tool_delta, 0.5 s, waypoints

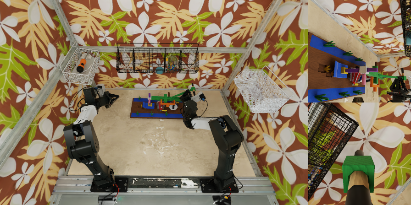R 241 662 637, 19 -9 98, 57 82 -4, 12. L -240 666 590, 65 34 68, 44 -90 3, 0. Camera 874, 1 78 63, 100 -1 0

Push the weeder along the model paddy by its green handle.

R429449486503496502488 L500500500500500500500
